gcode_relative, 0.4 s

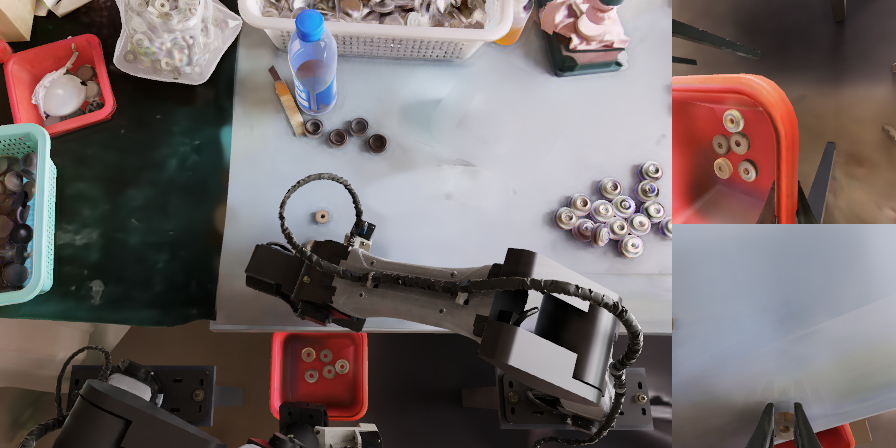R 136 24 17, 9 -5 -100, -38 -92 1, 15. L -25 55 -63, 40 -24 -88, -91 0 -42, 9. Camera -1 8 864, 29 2 -96, 1 -100 -2

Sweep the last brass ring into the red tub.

T1 G91 G1 X-21.1 Y10.7 Z21.9 A-0.2 B0.1 C2.1 S14.1
T2 G91 G1 X0.0 Y0.0 Z0.0 A0.0 B0.0 C0.0 S0.0
